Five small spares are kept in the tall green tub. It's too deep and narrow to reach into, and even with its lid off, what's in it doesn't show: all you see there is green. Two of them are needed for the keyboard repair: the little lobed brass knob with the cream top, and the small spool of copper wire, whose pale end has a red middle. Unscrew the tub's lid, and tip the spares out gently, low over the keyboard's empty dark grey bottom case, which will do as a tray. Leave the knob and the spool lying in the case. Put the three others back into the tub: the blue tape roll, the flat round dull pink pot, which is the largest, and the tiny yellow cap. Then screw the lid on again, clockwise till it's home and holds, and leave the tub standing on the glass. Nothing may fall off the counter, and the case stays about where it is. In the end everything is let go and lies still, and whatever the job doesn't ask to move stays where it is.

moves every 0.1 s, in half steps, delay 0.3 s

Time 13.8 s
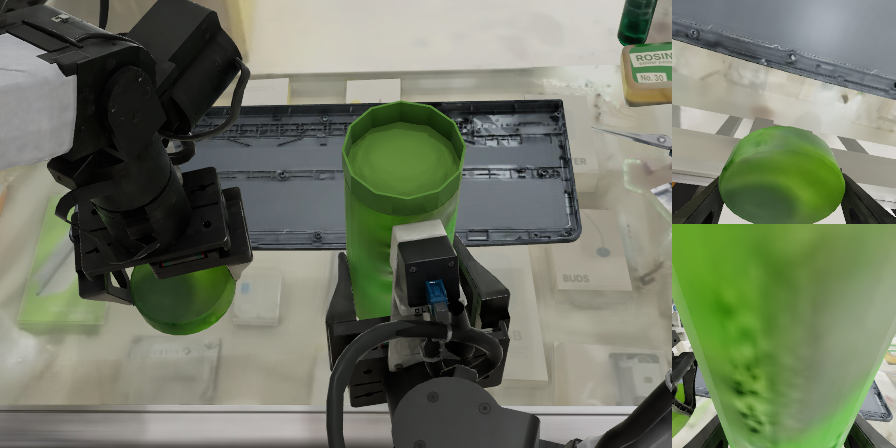C555 R501641342485505599599499515072 L459662346503600505599497516078

R525508542494484462490 L496530494492512503490
R525510542495484460490 L496524496494506504490
R523508542495484460490 L498518496494504502490
R525510542493484459490 L498516496
R521506541494484462490 L498512496
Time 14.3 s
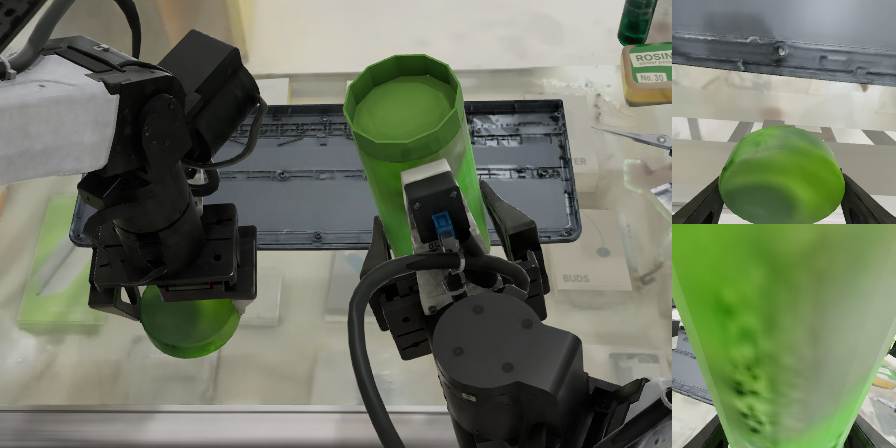C555 R508640351482512598595478521072 L459670346500600500600500504078

R517500543496484464490 L498512496
R509500543496486464490 L496510496496502502515
R503494546498486464490 L496510496496502502515
R497490546500488466490 L498510496496502502510
R495490546500490466490 L498510496
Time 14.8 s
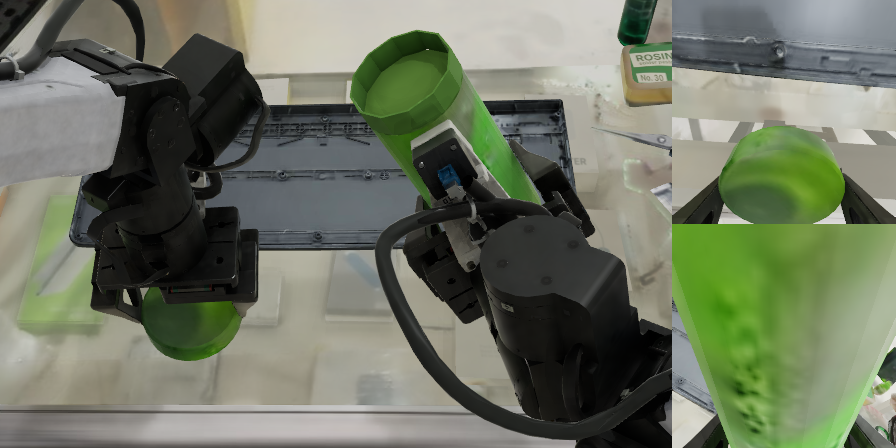C555 R515644359481524595584455529072 L459670346500600500600500503081

R493496544500492464490 L498496496500502498500
R491504546498492464490 L498480498506502494500
R489514545496494462490 L500454500515516491500
R487526543497496460490 L504428504525528486500
R485530541497498460490 L507404510523540487500
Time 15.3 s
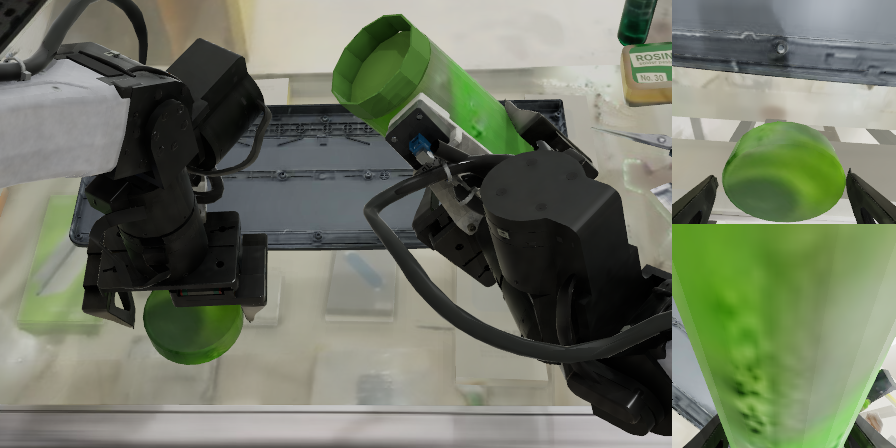C555 R515642366481529594571438533072 L458672345498600498600502503091

R485532541497500458490 L506398506516544493500
R487530541497502458490 L501402522512548497500
R487530541499504458490 L503396546517548491500
R487528541501506458490 L498404566521550489492
R490530539501506458490 L494414570523550487492
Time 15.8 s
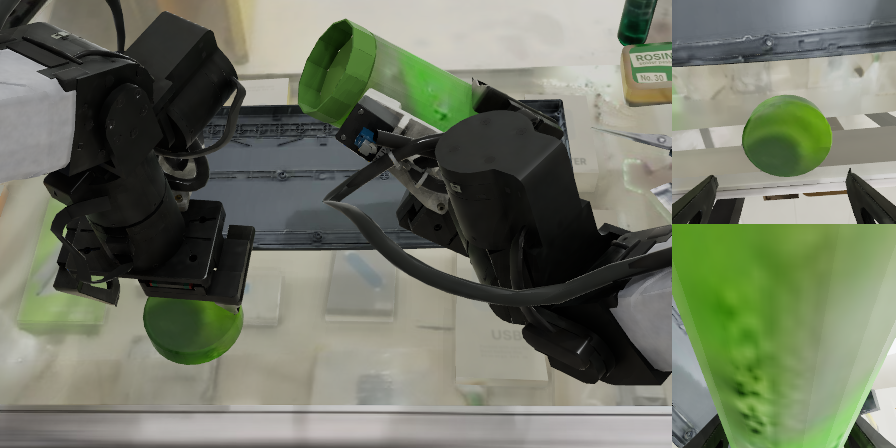C555 R511645372485535592553424538072 L457659344502600504598498482091

R496526530500506468490 L499440548517540491495
R494526526500504470490 L499450542515538491492
R493524524498504472490 L502456538512536493493
R489526523498504472490 L499458542510534493500
R493524518499504478490 L504468530508526493500
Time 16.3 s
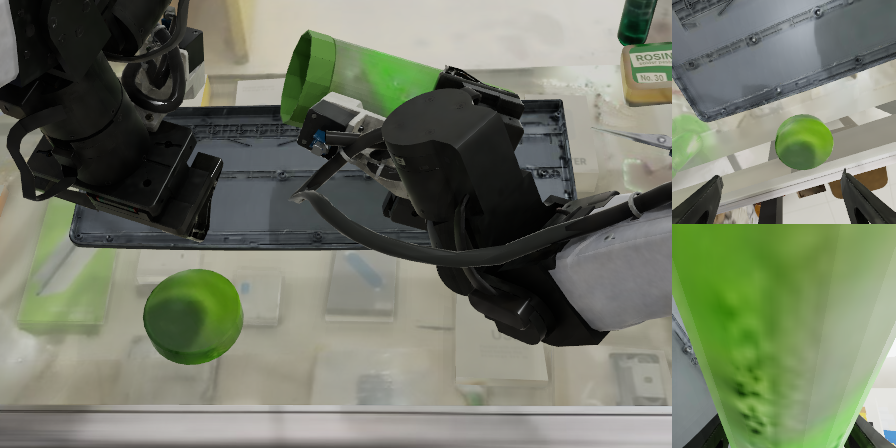C555 R509648378493537593537415537072 L454648355507599512591499458080

R495522518499504480490 L506474524506524492494
R497522518499506482490 L509472523506522492494
R495522518499506482490 L508470527506520492500
R495522516499506484490 L507472522506516492500
R497524514499504484490 L507474520506516494500
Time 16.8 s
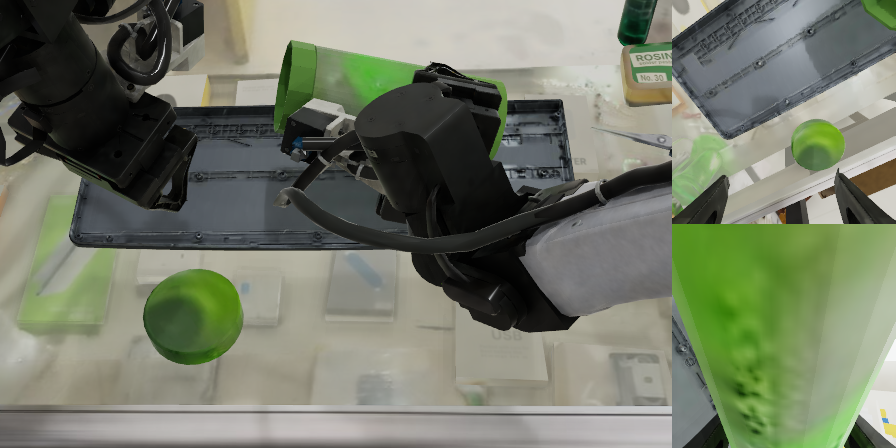C555 R507650380497538592526411537072 L452644361511598515584499445072

R497524514499504484490 L507474520506514494500
R497524514497504484490 L509472523506514492500
R497522514499506486490 L509474519504512492500
R497520512499506490490 L509476513504508492500
R499520510499506492490 L512480507502506492500
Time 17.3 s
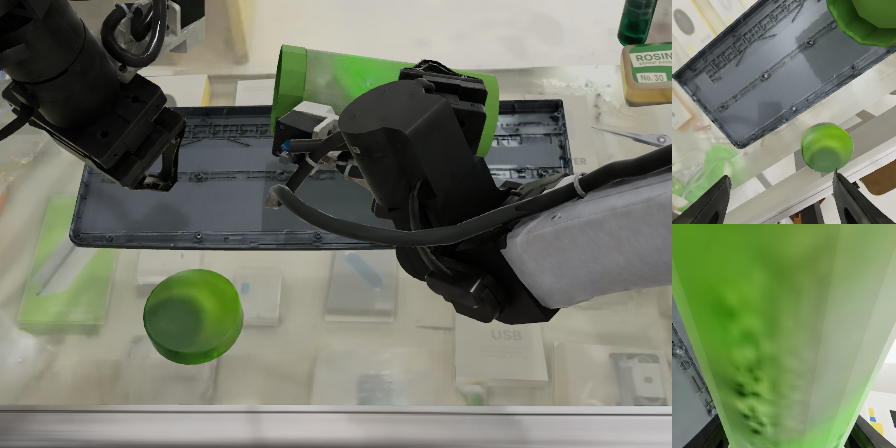C555 R506651382499538592520410538072 L451642365512598517579501438072

R501518508498504494490 L512480505502504494500
R501518508498504494490 L512480507502504494500
R501520508498504494490 L512480507502502494500
R502516506498504496490 L510486505502502494500
R502510504 L506494500
